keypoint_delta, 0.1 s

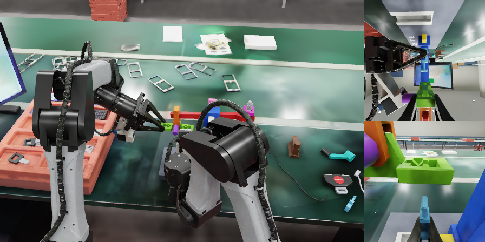R 16 645 642, 11 11 99, 99 -2 -10, 10. L -57 569 658, 85 51 -10, 12 0 99, 24. Camera 730, 0 64 76, 100 0 0

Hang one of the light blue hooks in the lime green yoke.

R502485503511489499492490501 L500500500497500476503500524
